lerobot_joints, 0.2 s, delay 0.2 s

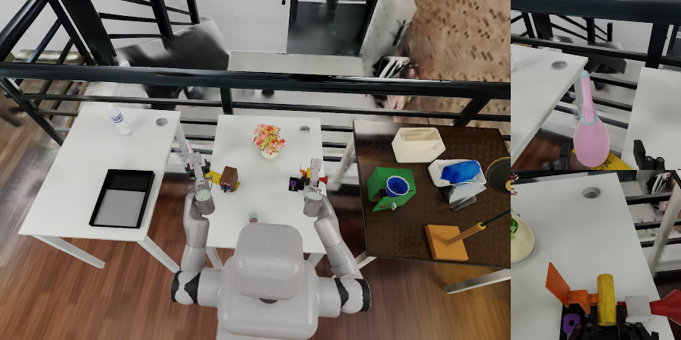R joints 16 18 -25 -107 58 46 -54, 545 -188 125, 82 -7 -57, -11 -99 -3, 19. L joints -9 11 1 -117 -30 53 40, 540 316 209, 88 32 -35, 34 -94 0, 69. Camera -130 26 1279, 52 3 -85, 5 -100 0
{"right_j1.pos": 15.8, "right_j2.pos": 18.3, "right_j3.pos": -24.7, "right_j4.pos": -107.5, "right_j5.pos": 57.5, "right_j6.pos": 46.0, "right_j7.pos": -54.2, "right_grip.pos": 28, "left_j1.pos": -8.8, "left_j2.pos": 11.3, "left_j3.pos": 1.0, "left_j4.pos": -117.3, "left_j5.pos": -29.9, "left_j6.pos": 52.6, "left_j7.pos": 39.6, "left_grip.pos": 99}

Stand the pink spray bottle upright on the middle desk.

{"right_j1.pos": 15.3, "right_j2.pos": 20.3, "right_j3.pos": -24.0, "right_j4.pos": -108.0, "right_j5.pos": 57.5, "right_j6.pos": 46.7, "right_j7.pos": -53.5, "right_grip.pos": 45, "left_j1.pos": -10.8, "left_j2.pos": 12.5, "left_j3.pos": -0.3, "left_j4.pos": -116.3, "left_j5.pos": -32.4, "left_j6.pos": 52.9, "left_j7.pos": 41.7, "left_grip.pos": 99}
